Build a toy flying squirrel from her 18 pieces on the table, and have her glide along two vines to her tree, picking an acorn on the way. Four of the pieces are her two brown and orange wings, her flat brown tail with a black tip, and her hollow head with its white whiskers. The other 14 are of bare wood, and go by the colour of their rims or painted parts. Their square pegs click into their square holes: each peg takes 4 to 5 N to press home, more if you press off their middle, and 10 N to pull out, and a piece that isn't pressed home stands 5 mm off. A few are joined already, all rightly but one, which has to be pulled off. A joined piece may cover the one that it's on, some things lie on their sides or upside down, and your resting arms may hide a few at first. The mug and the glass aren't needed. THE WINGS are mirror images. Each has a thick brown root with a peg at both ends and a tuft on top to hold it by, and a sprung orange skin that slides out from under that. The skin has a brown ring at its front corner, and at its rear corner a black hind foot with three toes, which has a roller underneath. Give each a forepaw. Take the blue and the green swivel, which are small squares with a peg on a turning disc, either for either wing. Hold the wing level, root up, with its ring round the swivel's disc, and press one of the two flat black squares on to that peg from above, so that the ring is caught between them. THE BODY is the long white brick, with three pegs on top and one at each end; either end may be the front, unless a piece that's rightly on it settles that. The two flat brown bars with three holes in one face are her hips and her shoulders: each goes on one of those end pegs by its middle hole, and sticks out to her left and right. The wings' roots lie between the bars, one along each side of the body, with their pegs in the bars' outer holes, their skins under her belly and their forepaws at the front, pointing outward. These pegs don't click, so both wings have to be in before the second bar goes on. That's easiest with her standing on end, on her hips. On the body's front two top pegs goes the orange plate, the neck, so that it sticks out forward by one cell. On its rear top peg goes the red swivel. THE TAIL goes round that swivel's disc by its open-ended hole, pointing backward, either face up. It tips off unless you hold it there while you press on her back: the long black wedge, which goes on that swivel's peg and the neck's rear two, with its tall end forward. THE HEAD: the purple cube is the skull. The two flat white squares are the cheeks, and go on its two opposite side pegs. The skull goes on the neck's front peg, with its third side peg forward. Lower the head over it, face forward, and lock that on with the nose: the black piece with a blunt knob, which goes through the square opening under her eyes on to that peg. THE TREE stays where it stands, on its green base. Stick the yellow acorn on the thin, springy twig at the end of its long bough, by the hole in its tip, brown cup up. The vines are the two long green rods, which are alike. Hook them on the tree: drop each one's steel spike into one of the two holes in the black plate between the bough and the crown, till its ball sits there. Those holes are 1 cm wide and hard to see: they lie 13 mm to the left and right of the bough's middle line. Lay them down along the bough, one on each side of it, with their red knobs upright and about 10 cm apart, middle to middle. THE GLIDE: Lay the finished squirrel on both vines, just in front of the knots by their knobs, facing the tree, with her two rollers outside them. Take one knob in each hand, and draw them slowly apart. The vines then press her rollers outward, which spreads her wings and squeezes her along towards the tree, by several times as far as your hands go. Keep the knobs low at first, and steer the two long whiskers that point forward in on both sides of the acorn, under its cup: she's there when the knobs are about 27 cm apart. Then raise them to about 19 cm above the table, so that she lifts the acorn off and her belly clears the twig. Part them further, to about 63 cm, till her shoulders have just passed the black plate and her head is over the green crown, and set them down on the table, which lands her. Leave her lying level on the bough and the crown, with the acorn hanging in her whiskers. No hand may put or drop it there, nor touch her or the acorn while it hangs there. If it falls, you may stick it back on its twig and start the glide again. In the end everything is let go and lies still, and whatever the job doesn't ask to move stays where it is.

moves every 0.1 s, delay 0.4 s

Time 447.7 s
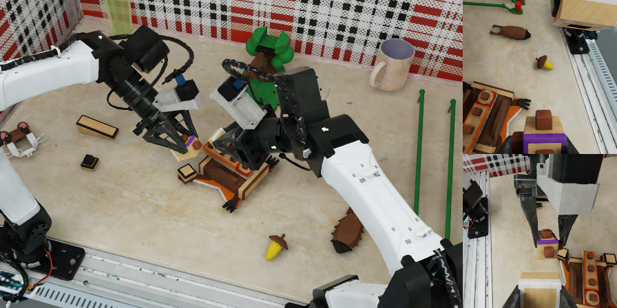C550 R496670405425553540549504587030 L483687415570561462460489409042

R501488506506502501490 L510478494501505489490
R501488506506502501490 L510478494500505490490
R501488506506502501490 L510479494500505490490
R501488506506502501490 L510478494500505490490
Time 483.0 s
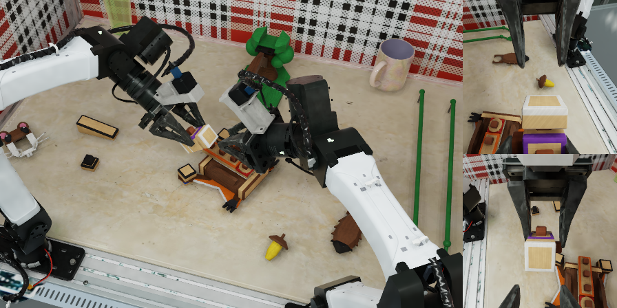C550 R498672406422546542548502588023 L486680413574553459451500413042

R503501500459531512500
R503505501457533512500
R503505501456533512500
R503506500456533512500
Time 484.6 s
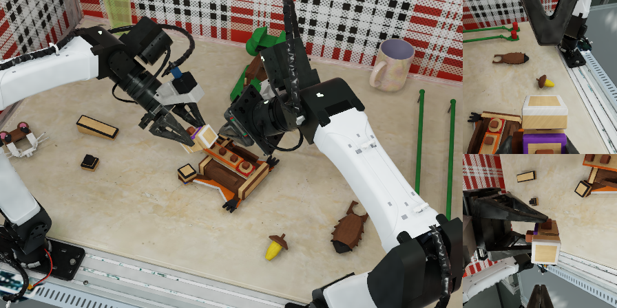C550 R497666405436567536561574470002 L486680413574553459451500413042

R498511505
R498511505
R498510505
R498510504
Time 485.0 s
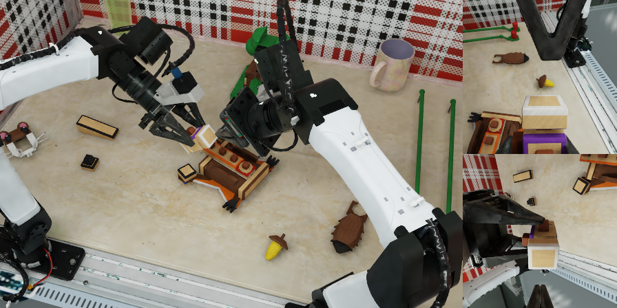C550 R495668406436568536560573467002 L486680413574553459451500413042

R498510504
R498509504
R499509504
R499509504
R498509504
R498509504
R499509504
R499509504
R498509504
R498509504
R498509504
R498509504
R499509504
R499509504
R500507503
R500505502
R500505501
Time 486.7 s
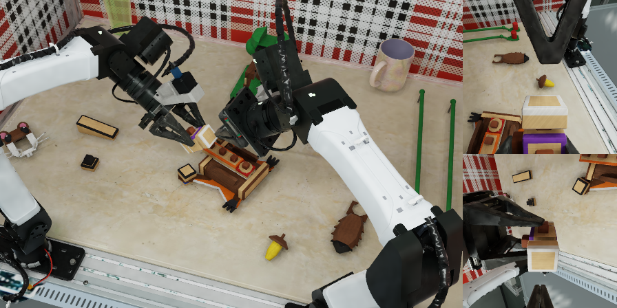C550 R495669406437569535560573466002 L486680413574553459451500413042

R499505501
R500505501
R500504501
R500504501
R499505501
R499506502
R497507504
R495509505
R493510506501501499500
R492511507
R492511508
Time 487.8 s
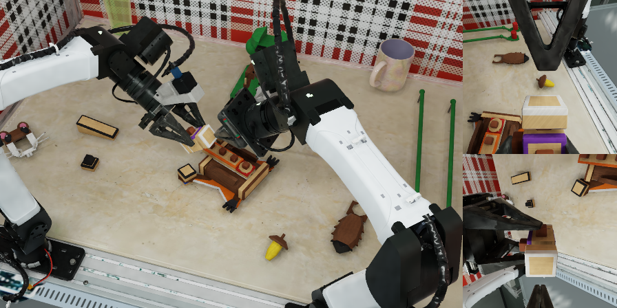C550 R495670407437569536560572466002 L486680413574553459451500413042

R491512509
R491513509
R491513508
R492512508
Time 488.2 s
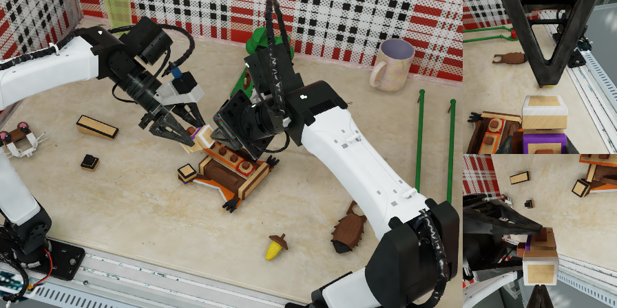C550 R493672408437569536560572466002 L486680413574553459451500413042

R490512509 L500497499
R489513509 L500495498
R488513510 L501494497
R489511508 L502493496499502497490
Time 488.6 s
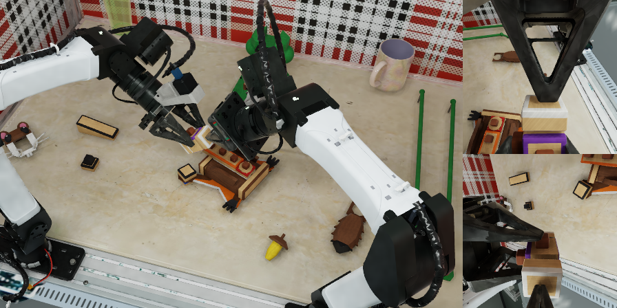C550 R491675409438570536561572466002 L486681413574554459452500412042

R490509507 L503491495499502496490
R495503504 L504489495499503495490
R499498502 L505488494499503494490
R503494499 L505488494499503494490
